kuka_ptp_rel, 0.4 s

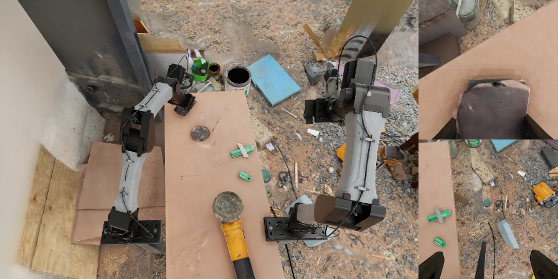R joints -14 78 99 -84 -6 -11, 277 -340 311, 46 0 -89, -1 -100 -1, 92. L joints -16 146 125 -47 4 10, 553 113 23, 34 -18 -92, -47 -89 0, 64. Camera -167 -8 967, 49 1 -87, -2 -100 -2

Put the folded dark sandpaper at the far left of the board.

L: PTP_REL {A1 -0.07, A2 0.06, A3 -0.51, A4 0.48, A5 0.00, A6 -0.02}
L: GRIP(39.4)
